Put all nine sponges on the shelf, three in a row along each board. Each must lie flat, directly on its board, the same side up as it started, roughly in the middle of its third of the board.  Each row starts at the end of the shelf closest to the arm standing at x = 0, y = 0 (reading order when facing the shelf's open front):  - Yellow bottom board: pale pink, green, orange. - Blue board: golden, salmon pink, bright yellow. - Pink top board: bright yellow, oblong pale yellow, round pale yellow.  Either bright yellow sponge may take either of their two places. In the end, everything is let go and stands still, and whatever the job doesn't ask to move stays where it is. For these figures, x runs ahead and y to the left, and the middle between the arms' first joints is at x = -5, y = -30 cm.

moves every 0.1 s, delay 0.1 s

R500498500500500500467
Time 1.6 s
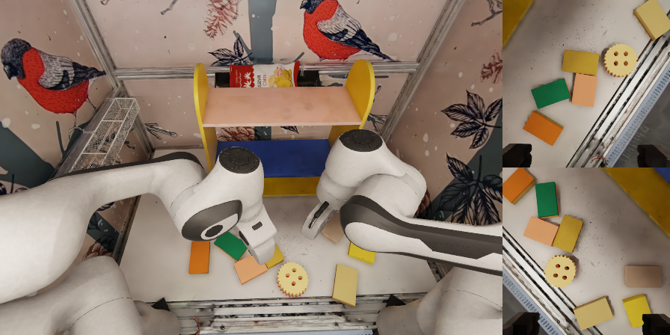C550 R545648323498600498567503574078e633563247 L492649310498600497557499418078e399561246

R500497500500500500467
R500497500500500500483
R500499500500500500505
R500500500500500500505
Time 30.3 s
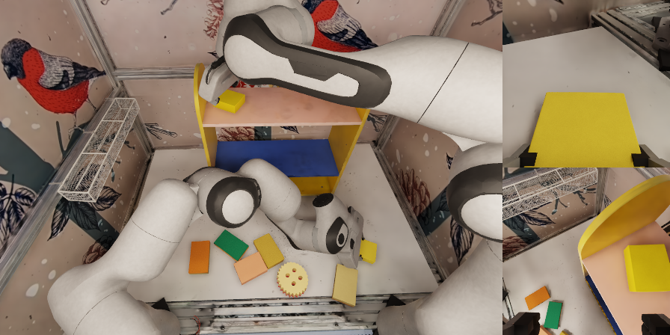C550 R480589382470594515548501588077e585566298 L597718329559576475461500408058e479613321

L498467499500500501495
L499463500500500500508
L498477499
L498494498
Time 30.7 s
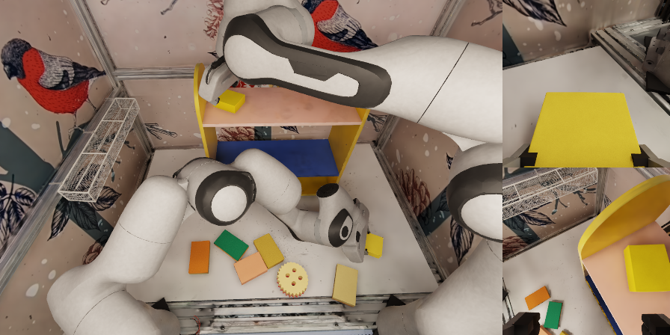C550 R480589382470594515548501588077e585566298 L597704330559577475461500408058e477604319

L499506499
L501502500
hold
hold
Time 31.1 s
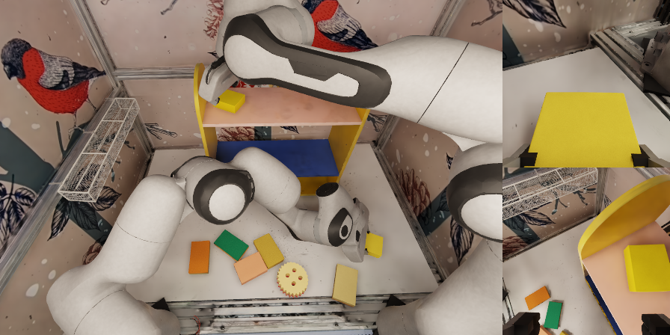C550 R480589382470594515548501588077e585566298 L597704329559577475461500408058e476603319

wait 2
L495498504500497500500
L490495508500494500500
L481490515500490500500
L476486519500487500500
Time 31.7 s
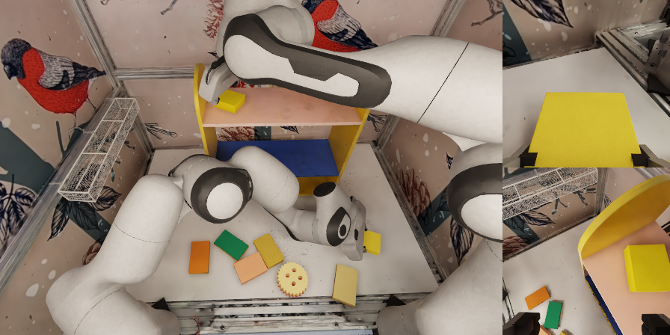C550 R480589382470594515548501588077e585566298 L594703332561577479467500406058e474601319

L479488516500489500500
L479489515500490500500
L479488518500488500500
L477487519500488500500
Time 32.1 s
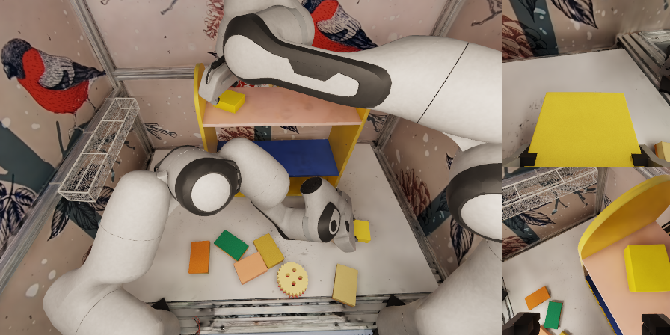C550 R480589382470594515548501588077e585566298 L585698340563577490484500401058e469594320

L477486517500488500500
L477486518500486500500
L477488517500487500500
L478487517500488500500
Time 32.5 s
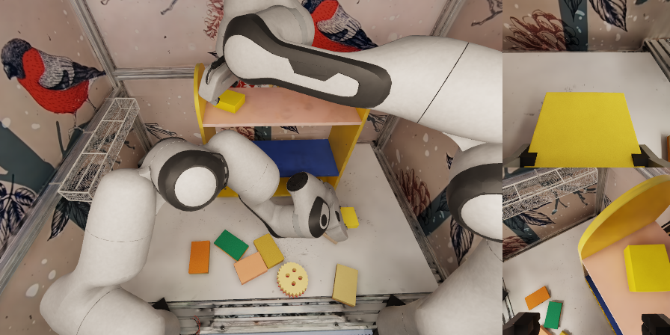C550 R480589382470594515548501588077e585566298 L575692349564577502504500400058e463588319

L477487519500487500500
L478488518500488500500
L478487518500488500500
L477487519500487500500
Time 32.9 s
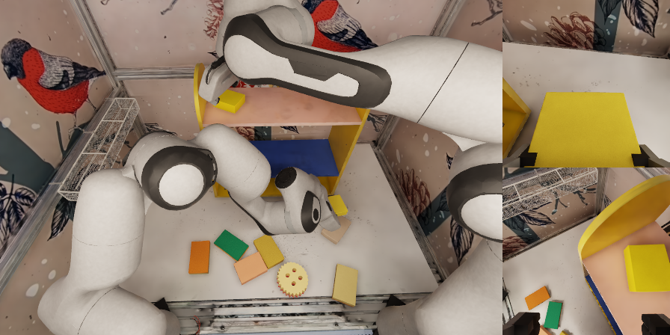C550 R480589382470594515548501588077e585566298 L566687357563577514522500403058e459582316

L477488518500488500500
L478488518500488500500
L478487520500487500500
L479488519500488501500
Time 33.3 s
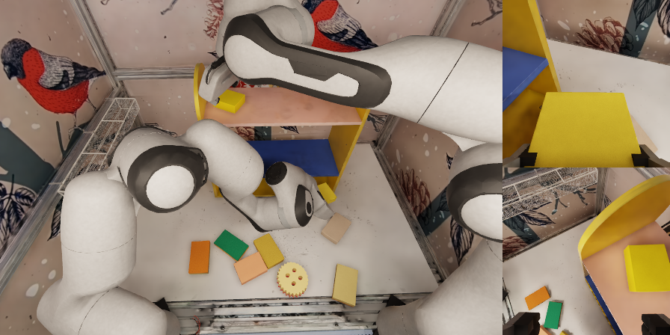C550 R480589382470594515548501588077e585566298 L556682365559576526540500409058e456578313

L481488519500488500500
L481489522499486500500
L482491522500488500500
L487491524500488500500
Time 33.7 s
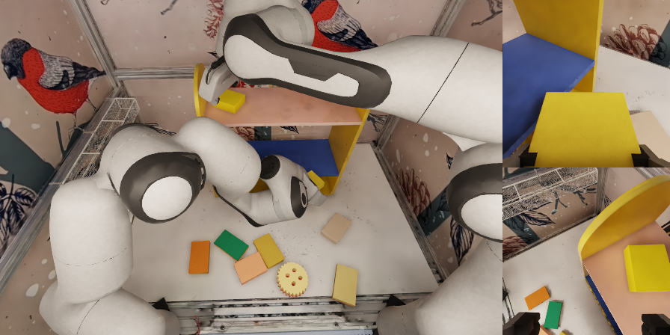C550 R480589382470594515548501588077e585566298 L547677375553576537557500418058e457574307

L489492528500487500500
L490493528500488501500
L501497527499491500500
L508503531499492500500
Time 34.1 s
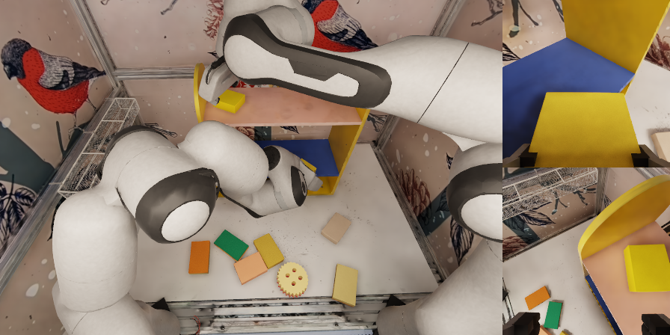C550 R480589382470594515548501588077e585566298 L543673386546576545571500429058e463573301

L510506532500494500500
L516507528501496501500
L520508525
L520508523500498500500
